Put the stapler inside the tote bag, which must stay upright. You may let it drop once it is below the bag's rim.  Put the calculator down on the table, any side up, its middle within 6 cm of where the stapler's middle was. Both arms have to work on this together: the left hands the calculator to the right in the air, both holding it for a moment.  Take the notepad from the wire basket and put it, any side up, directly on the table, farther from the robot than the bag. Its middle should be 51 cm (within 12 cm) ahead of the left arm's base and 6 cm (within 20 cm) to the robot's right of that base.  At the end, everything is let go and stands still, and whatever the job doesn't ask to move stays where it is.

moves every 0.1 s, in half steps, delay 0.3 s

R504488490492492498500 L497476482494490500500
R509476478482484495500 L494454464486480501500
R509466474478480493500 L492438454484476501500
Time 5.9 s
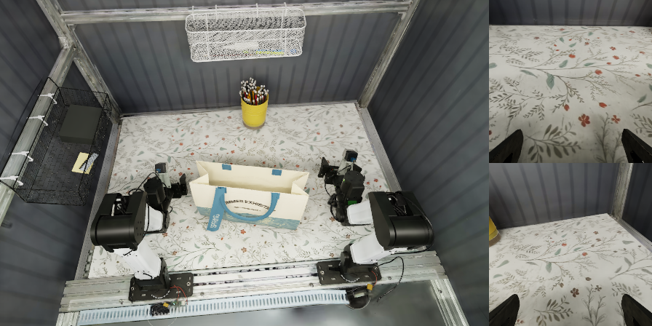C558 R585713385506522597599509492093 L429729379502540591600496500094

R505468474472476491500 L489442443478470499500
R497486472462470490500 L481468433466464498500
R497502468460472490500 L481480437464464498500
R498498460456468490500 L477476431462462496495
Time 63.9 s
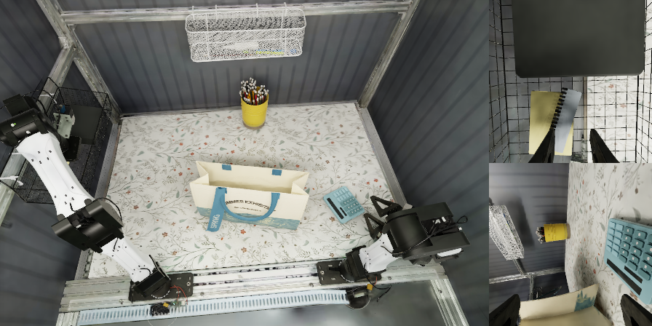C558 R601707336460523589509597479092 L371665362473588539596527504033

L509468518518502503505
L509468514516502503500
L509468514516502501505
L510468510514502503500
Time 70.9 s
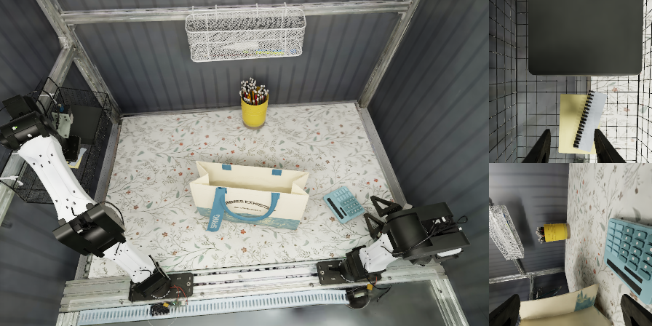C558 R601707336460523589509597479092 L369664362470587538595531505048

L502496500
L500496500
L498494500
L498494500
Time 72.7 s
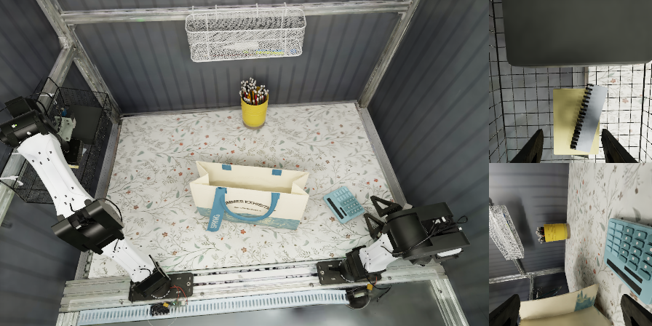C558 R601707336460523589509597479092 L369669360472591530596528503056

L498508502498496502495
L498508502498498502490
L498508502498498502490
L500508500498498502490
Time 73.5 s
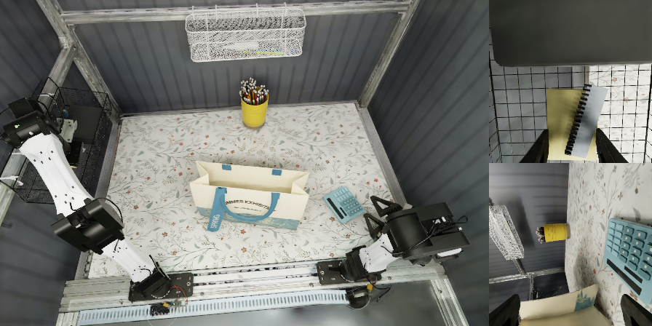C558 R601707336460523589509597479092 L369670360471591529596529504044

L502508500498500498505
L502508500
L502508500
L510498498496502496500
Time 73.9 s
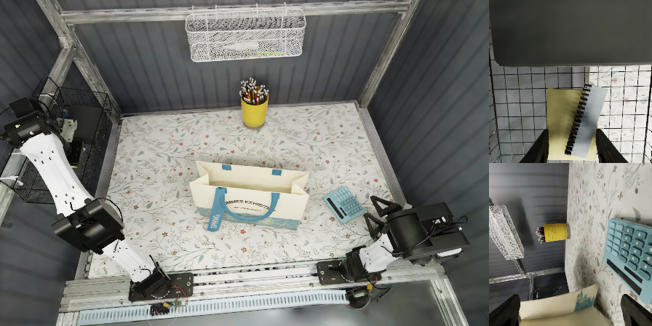C558 R601707336460523589509597479092 L369670360471591529596529504044

L518488497496502494500
L520464505510506496500
L521438513526510499500
L522418507536510504500
L524400501546510508500
L518404497540508510500
L510416494533506512500
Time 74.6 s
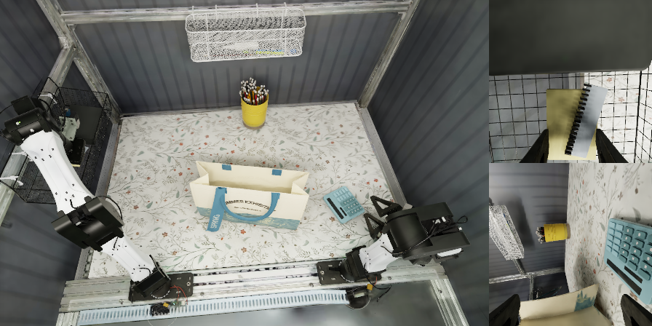C558 R601707336460523589509597479092 L371670362476592530597524502044

L502438500524504511500
L498452504520504511500
L496452504518504511500
L496454502518504511500
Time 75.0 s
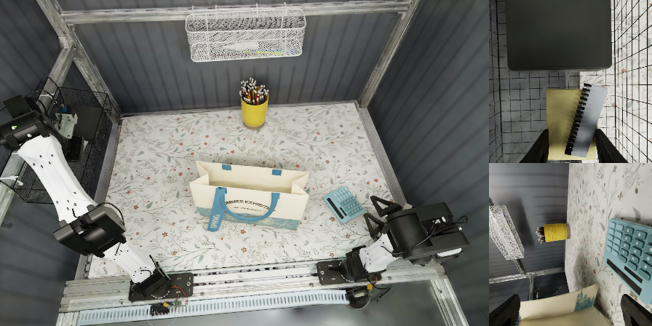C558 R601707336460523589509597479092 L374664361476589539597524503044

L498456500516502509500
L498460498514502509500
L500472500510500506500
L500490502
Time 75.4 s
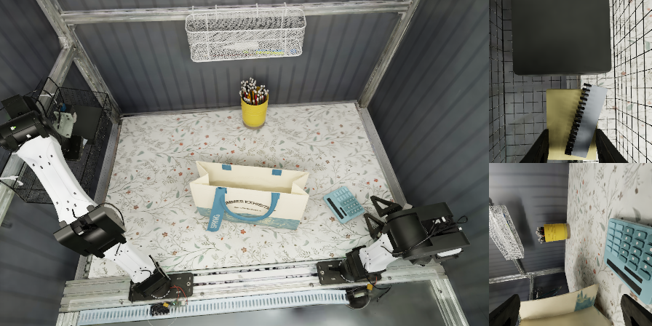C558 R601707336460523589509597479092 L374662362476587542597526503044

hold
L498508502
L498510500
L500510500
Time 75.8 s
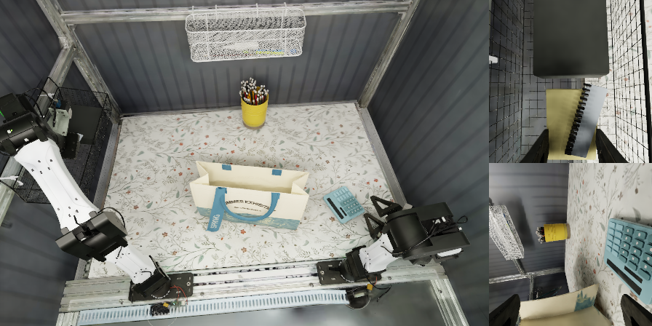C558 R601707336460523589509597479092 L374657362472583548596529504044

L500510500
L500510500
L500508500
L498506500
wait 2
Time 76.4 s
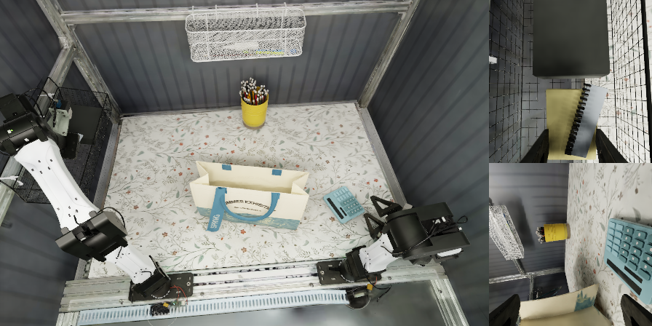C558 R601707336460523589509597479092 L374658362473584547596529504044

hold
L506480504512494493500
L514458511525488487500
L523436517539484482500
L529416519547482480500
L551416526545486480500
L569418533541490480500
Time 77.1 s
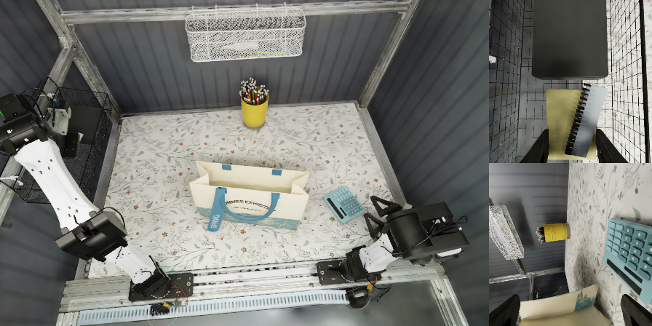C558 R601707336460523589509597479092 L375657363474583550596525508044

L575428534533494482500
L584448540523502485500
L584464538513506487500
L584480538507508488500
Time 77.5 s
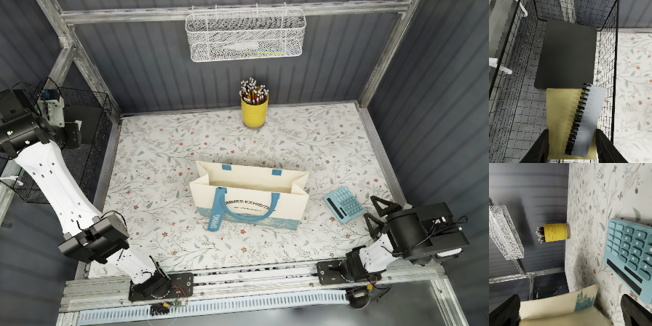C558 R601707336460523589509597479092 L382648368479575562597512519044

L580496538500508490500
L574518538492506490500
L570528539488506489500
L562540541486504491500
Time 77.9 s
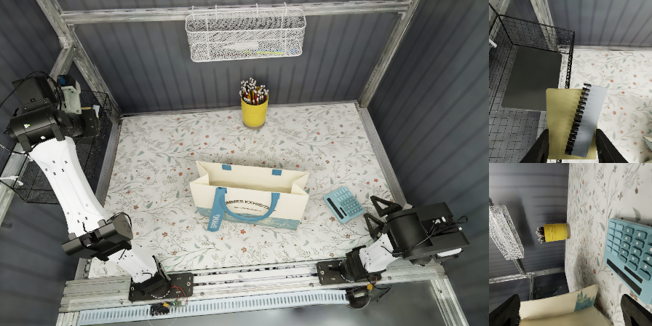C558 R601707336460523589509597479092 L396643374486571569599506513044

L554548539486502493500
L548554536486500495500
L536568540486500497500
L528576545488498497500
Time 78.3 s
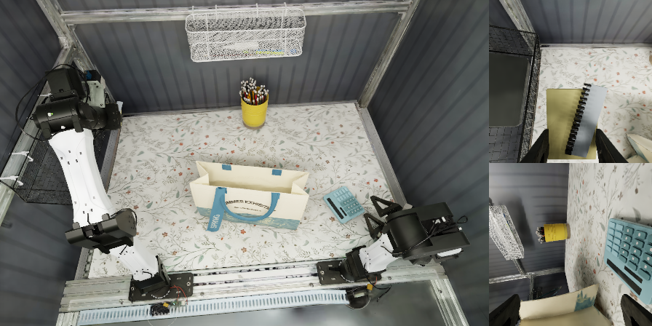C558 R601707336460523589509597479092 L408648381494576565600502507044

L520578547488498499500
L514576547490498500500
L510576547492498502500
L508580544492498502500
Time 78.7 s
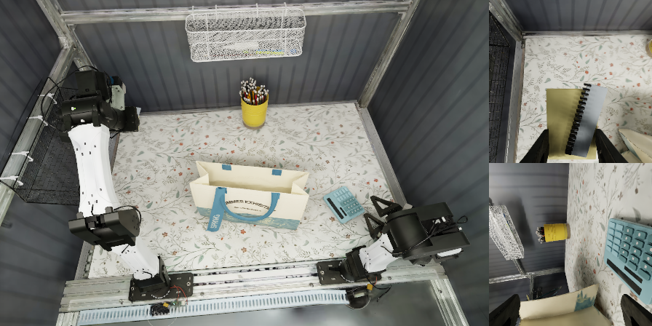C558 R601707336460523589509597479092 L415659385497581558600499506044

L508582544492498502500
L510582547492498502500
L510582545490498502500
L510584543490498502500
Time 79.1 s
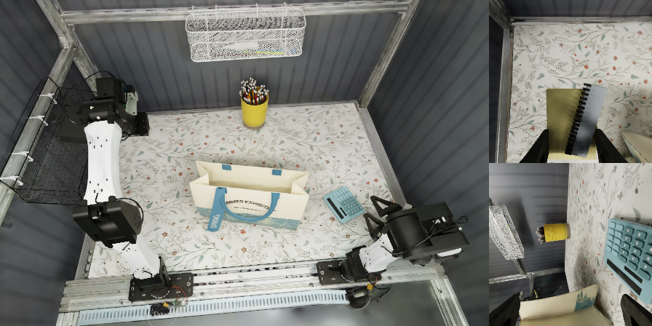C558 R601707336460523589509597479092 L417672390498585552600499506044

L510586541490498502500
L510586539490498502500
L510586539488498501500
L510588537488498501500
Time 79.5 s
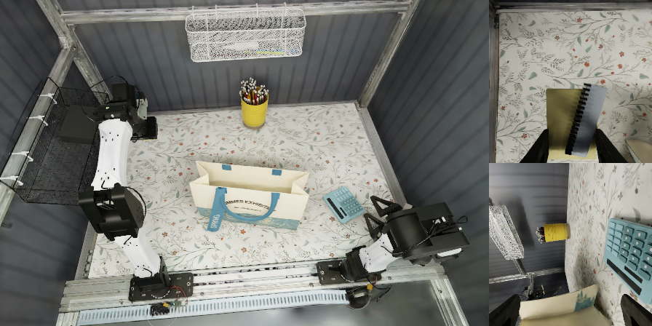C558 R601707336460523589509597479092 L419687396498589546600499506044

L510590535488500501500
L509592526488500501500
L507594522488500501500
L507594520488498503500
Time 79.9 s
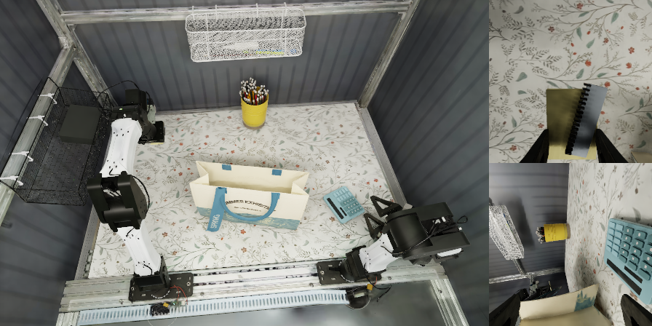C558 R601707336460523589509597479092 L420699400499591541600499506044

L505598514488498503500
L504600510488498503500
L502600504488500503500
L499584514496500504500
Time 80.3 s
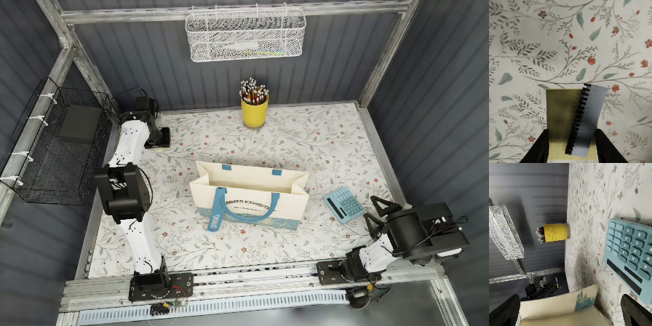C558 R601707336460523589509597479092 L421714404499594534600499506044

L499570522504500502500
L501556518
L502552510502500502500
L502548500496500502500
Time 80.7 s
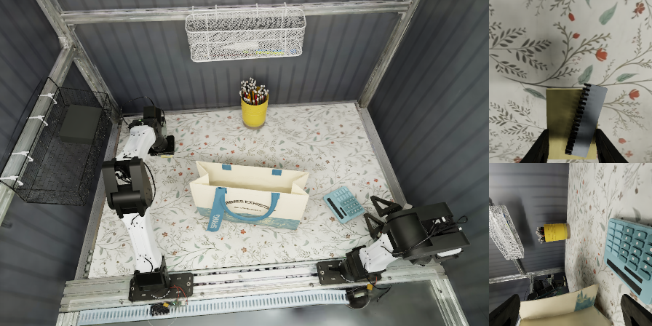C558 R601707336460523589509597479092 L421727404498595530600500507044

L504548490492500502500
L505538488492500502500
L502528490492500502500
L502518494494500502522
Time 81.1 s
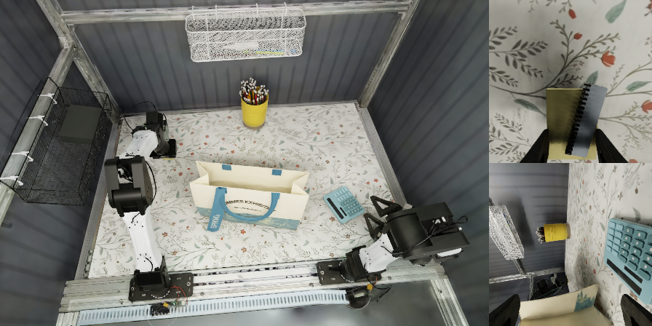C558 R601707336460523589509597479092 L421733405498595532600500507044

L502518496494500502522
L502516496494500502514
L502516496
L504512496
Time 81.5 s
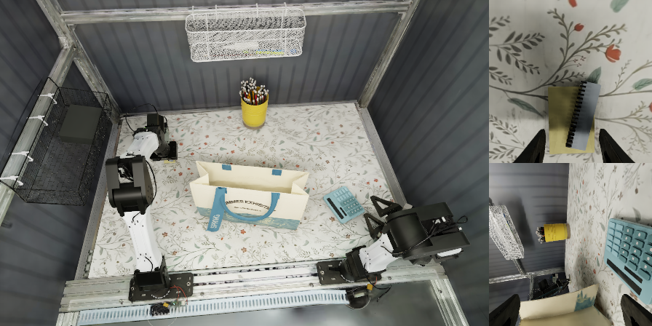C558 R601707336460523589509597479092 L421735404498595531600500507058

L502504498
hold
L498494500
L501480486494500500500
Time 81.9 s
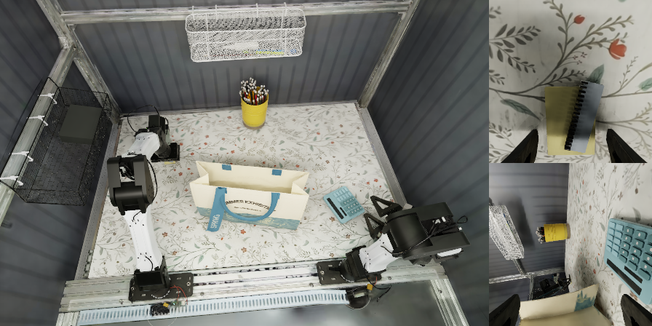C558 R601707336460523589509597479092 L422737404498596529600500506065

L501464470486500499500
L501434470490500500500
L501406476496500500500
L501388484504500500500
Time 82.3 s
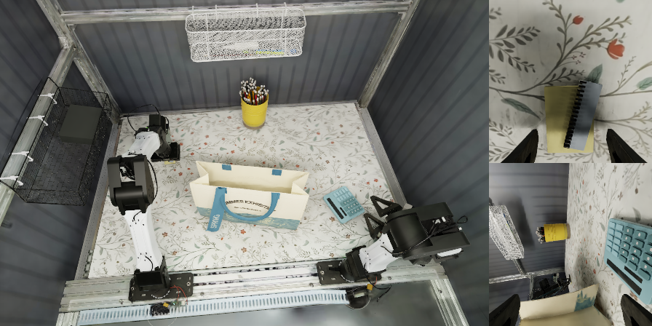C558 R601707336460523589509597479092 L422736403498596527600501506065

L500366492512500501500
L500390496514500501500
L500426492510500500500
L501462488
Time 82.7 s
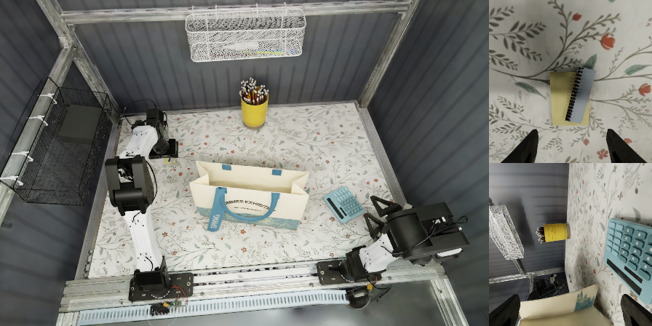C558 R601707336460523589509597479092 L422727402498597524600501507065

L501478488
L500478492
L500476494
L500478496
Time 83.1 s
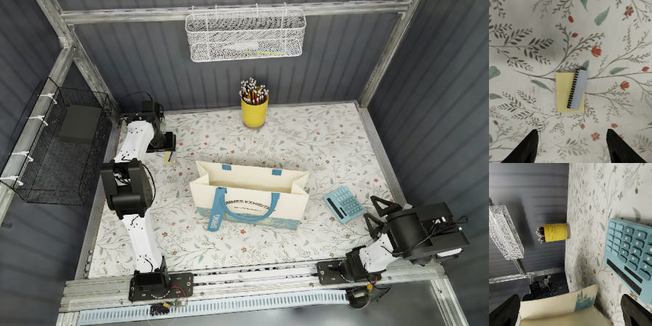C558 R601707336460523589509597479092 L422718402497596528600501507065

L500480498
L500488498
hold
L500506496
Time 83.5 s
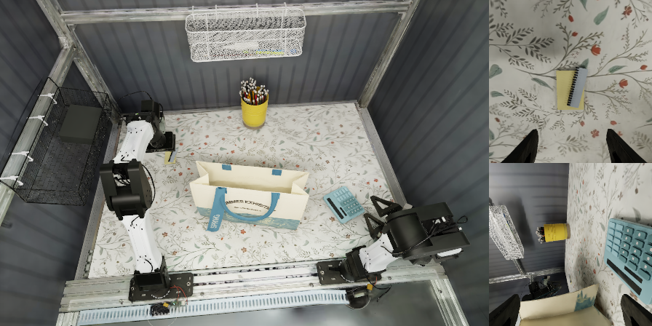C558 R601707336460523589509597479092 L422716401497596529600501507065

L500508496
L500506498
hold
hold
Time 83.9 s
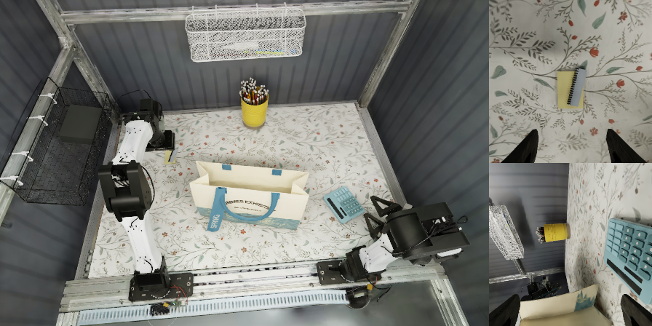C558 R601707336460523589509597479092 L422715401497596529600501507065

hold
hold
hold
hold
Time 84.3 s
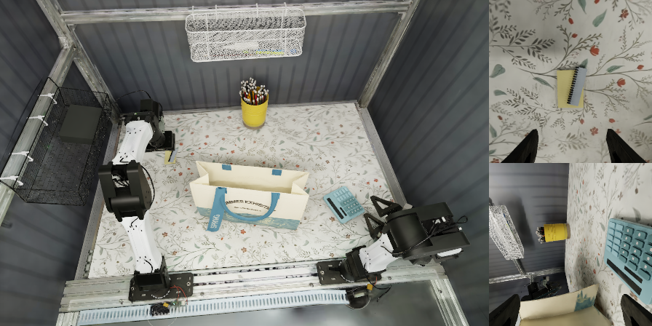C558 R601707336460523589509597479092 L422715401497596529600501507065

hold
hold
hold
hold
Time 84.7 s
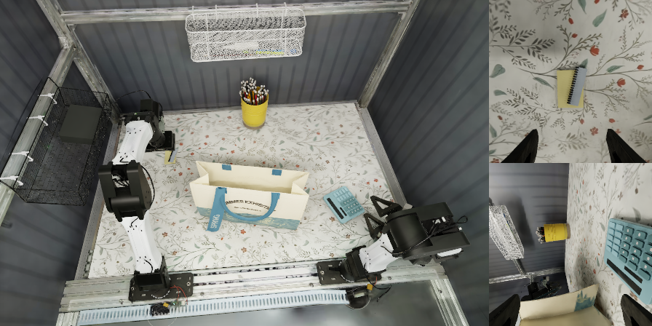C558 R601707336460523589509597479092 L422715401497596529600501507065

hold
hold
hold
hold
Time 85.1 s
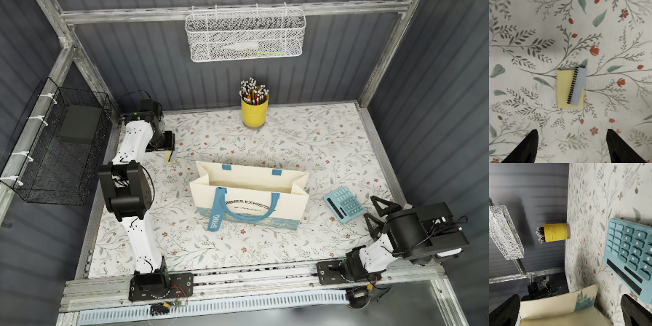C558 R601707336460523589509597479092 L422715401497596529600501507065

done
